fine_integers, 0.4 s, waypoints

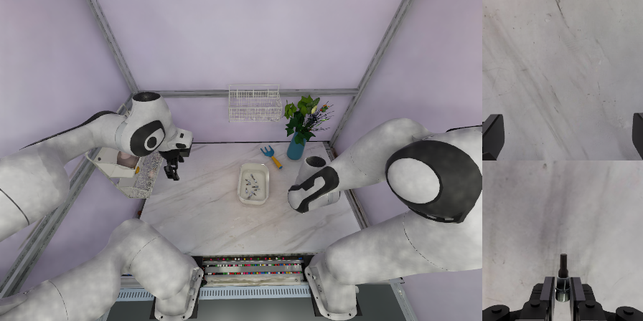R 277 -226 55, -6 -1 -100, -83 -56 6, 11. L 324 303 301, -1 0 -100, -100 1 1, 85. Camera -117 53 893, 63 -1 -77, -1 -100 0
27707,-22592,5500,27367,-14601,-738,1097,32423,30304,30108,22039,-22334,-94,8490

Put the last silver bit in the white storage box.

38193,-11027,16957,26223,-17033,-254,8,32420,30324,30111,22047,-22326,-94,8500
